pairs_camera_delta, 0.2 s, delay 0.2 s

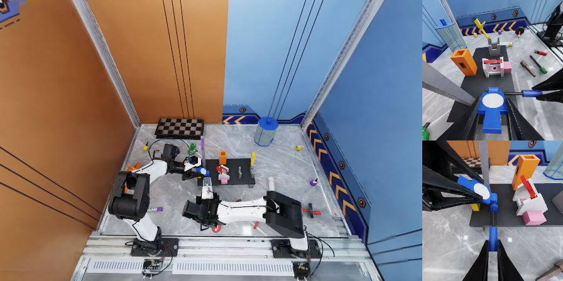R -16 246 850, -2 -32 95, 100 -3 1, 13. L -51 154 884, 91 20 36, 4 83 -55, 40. Camera 897, -1 -64 -77

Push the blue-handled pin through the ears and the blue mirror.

R: grip=-13 | L: position x=-1 y=+3 z=+3 rotation rx=-1.3 ry=+0.0 rz=+0.0 grip=-40
